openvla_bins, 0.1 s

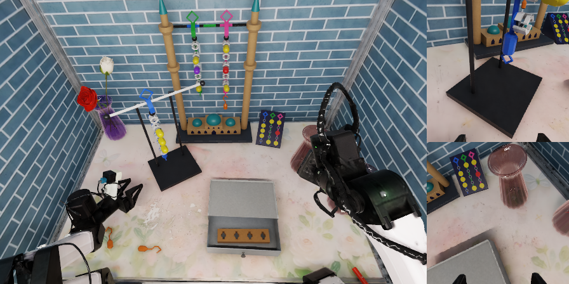R 270 61 590, 21 -11 97, 88 45 -14, 50. L -284 152 813, 50 -49 71, 87 29 -41, 54. Camera 847, -3 -65 -76

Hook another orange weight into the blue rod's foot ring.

138 127 125 126 132 127 139 126 134 124 122 122 125 125
